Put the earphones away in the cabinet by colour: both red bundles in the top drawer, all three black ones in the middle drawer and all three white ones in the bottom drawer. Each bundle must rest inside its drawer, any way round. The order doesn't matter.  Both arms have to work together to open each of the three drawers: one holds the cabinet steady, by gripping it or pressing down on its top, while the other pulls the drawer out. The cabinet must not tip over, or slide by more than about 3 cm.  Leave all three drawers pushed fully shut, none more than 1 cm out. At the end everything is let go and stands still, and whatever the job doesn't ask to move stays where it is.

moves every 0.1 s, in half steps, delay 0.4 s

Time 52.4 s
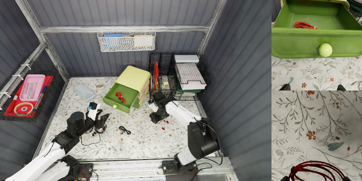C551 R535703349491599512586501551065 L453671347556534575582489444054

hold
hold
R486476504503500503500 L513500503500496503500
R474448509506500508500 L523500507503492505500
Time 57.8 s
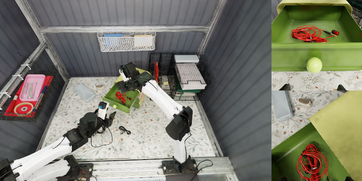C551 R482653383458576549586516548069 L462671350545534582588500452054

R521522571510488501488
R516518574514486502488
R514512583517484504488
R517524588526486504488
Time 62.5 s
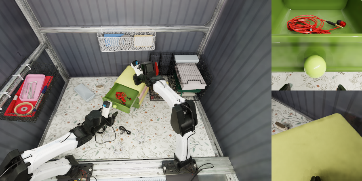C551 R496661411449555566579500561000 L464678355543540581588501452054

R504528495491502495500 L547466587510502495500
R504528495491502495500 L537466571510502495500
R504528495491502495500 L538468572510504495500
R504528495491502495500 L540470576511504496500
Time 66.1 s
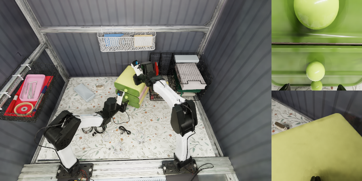C551 R496661411449554567579500561000 L478693385544537582588499453054

R502526494493500496500 L505494507
R502526494493500496500 L502494504
R502526494491500495500
R502528494491500495500
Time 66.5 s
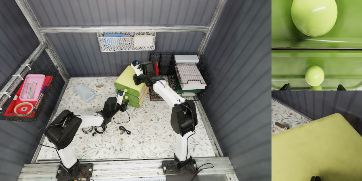C551 R496661411449554567579500561000 L479693386545536582588500452054

R502528494491500495500
R502526494493500496500 L498504499
R502526494493500496500 L498504499
R502528494491500495500
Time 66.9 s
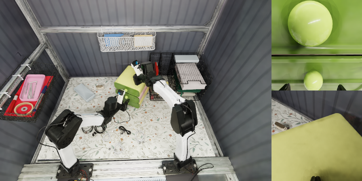C551 R496661411449554567579500561000 L480691387545534582588500452054

R502526494491500495500
R502528494491500495500
R502528494491500495500
R502526494493500496500 L502506507497500500494
R502528494491500495500 L504508514497500500494
R502528494491500495500 L504506514499500502491
R502528494491500495500 L502504510499500502494
R502526494493500496500 L500502503499500502490
R502526494493500496500 L500500503499500502493
R502528494491500495500
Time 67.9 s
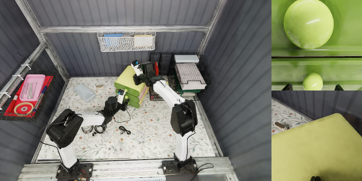C551 R496661411449554567579500561000 L481692388545534582588500452047

R502528494491500495500
R502528494491500495500
R502528494491500495500 L498506499
R502526494493500496500 L498504499497500500494
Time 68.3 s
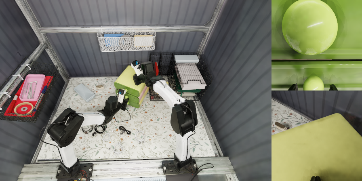C551 R496661411449554567579500561000 L481692389545534582588500452037

R502528494493500496500 L500502500500500500494
R502528494491500495500
R502526494491500495500
R502528494491500495500
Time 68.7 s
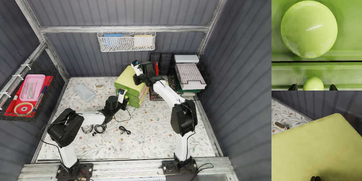C551 R496661411449554567579500561000 L481692389545535582588500452035

R502526494493500496500
R502526494493500496500 L500496500501500498469
R502526494491500495500 L500496500501500498469
R502528494491500495500 L500496500501500498478
R502528494491500495500 L498496499501498498478
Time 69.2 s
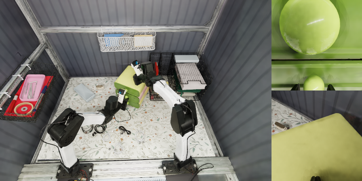C551 R496661411449554567579500561000 L481693389545535582588500452031

R502528494491500495500 L492496485501500498478
R502528494491500495500 L485496471
R502526494491500495500 L473496445
R502528494491500495500 L463498424
R502528494491500495500 L459498415
R502528494491500495500 L458496414
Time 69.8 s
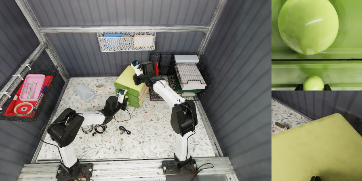C551 R496661411449554567579500561000 L481693389545535582587500451023

R502528494491500495500 L458496414
R502526494491500495500 L461496422
R502528494491500495500 L461496422
R502528494491500495500 L461496419
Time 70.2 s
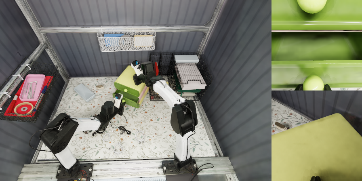C551 R496661411449554567579500561000 L476693379546534582587500451023

R502526494491500495500 L462496421
R502528494491500495500 L468496436
R502528494491500495500 L476494451
R502526494493500496500 L486494470
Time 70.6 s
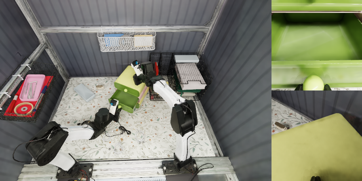C551 R496661411449554567579500561000 L469693367546535582587500451023

R502526494493500496500 L491494482
R501498496491500495500 L496494489500496500532
R500468497491500495500 L496494489501496498532
R498454499493500496500 L496494489501498498526
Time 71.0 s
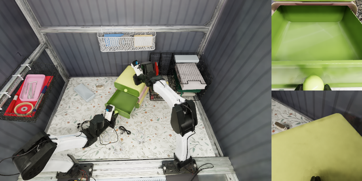C551 R496661411449554567579500561000 L465693358546535582587500451023

R495450469495496496507 L478500479492504506500
R487442441498492496507 L465510470486508514500
R481436423500488497506 L456520462480514520500
R480438404500486497509 L455540464474518528500
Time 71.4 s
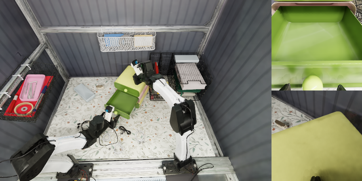C551 R496661411450559564579501561000 L465692357546534582587501451054

R479440395503484500509 L456556462470524532500
R479440395507482501505 L459556462468528531500
R482442401510482503508 L465544467470530529500
R484446405512482505508 L471530473474532525500
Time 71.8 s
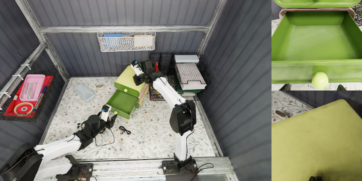C551 R497661405454567559579501561005 L460688355546536581587502450054

R486450409512484505505 L475522474475532523500
R488456409512484505509 L476524472475532523500
R491462411510484506508 L479522472475534523500
R496468410509484505505 L480520475475532523500
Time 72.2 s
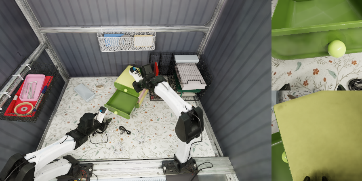C551 R497662389454572552575501566017 L451695351546553572582506443054

R500474413509484505509 L478524476473532522495
R495464425516486509508 L480528475472532524495
R487426441531486519500 L478528473472530524500
R481412452539484525509 L480526475473530522500
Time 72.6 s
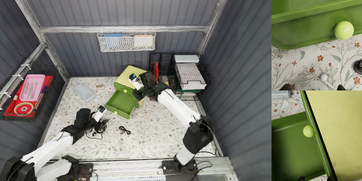C551 R498664373453576546570500571027 L446696350546564561575509434054

R478416461540484527509 L477524475472530521500
R476430466538484527505 L475522476472530521500
R467444474536484525508 L474522475472530521500
R459452483536484525508 L471522473473530519500
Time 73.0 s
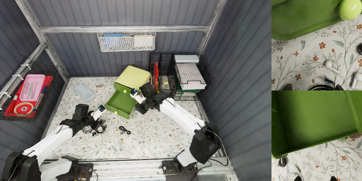C551 R504677355460586532566503575037 L442698350544575549566510425050

R454456490538484527505 L471522470472528518500
R442464503536484528500 L466522469470528517500
R431468513536484528500 L463522469470530517500
R421470522535484530500 L459522468470530517500
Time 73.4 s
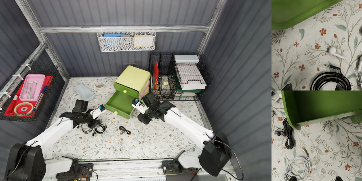C551 R508684342462589527561503579049 L437701350539585536556510418050

R410474528532482530500 L472518468474522512500
R403480533529482530500 L485512469481516507500
R398476537528482532500 L495508472485510503500
R401460542531484534500 L495506478487506500500
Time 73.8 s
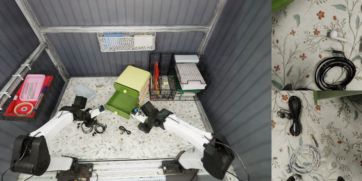C551 R508694333465591521555502584052 L432703349534591524546506411050

R405448540530484536500 L497504482490504499500
R408442537529484537500 L497504485490502499500
R412442533526484538500 L500504487491502498500
R413442528524484536500 L502502491494500498500
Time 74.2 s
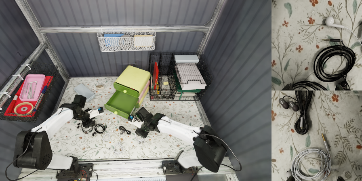C551 R505706329469594515548502588052 L429704347532593516539503408050

R414438530523486538500 L502500494
R414436530523486538500 L504498498
R414436530522488539500 L503498500
R414436530522488539500 L504498501
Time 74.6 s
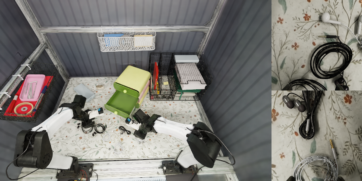C551 R502710328470594512543502590052 L429705346531594513538500407050

R413438528522488539500
R416434531522490539500
R416432534522490539500
R419428536523492541500
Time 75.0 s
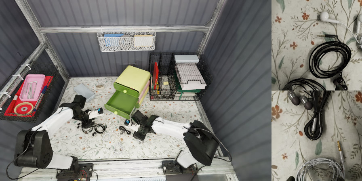C551 R501712326470595510540503592052 L429705345532594512538499407050

R419426539523494541500
R419424539525494542500
R419424539525494542500
R425426539523494541500
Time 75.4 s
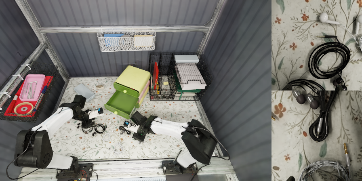C551 R501713325471595508538504592052 L429705345532594512538499407050

R435432539521496534500
R447448534519498527500
R464468527514500517500
R479486516509500511500
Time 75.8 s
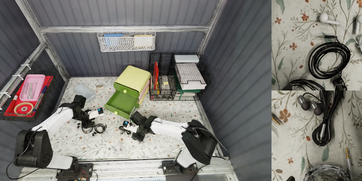C551 R498712325467594509536504593052 L429705345532594512538499407050

R488492511505502507500
R495496506
hold
hold
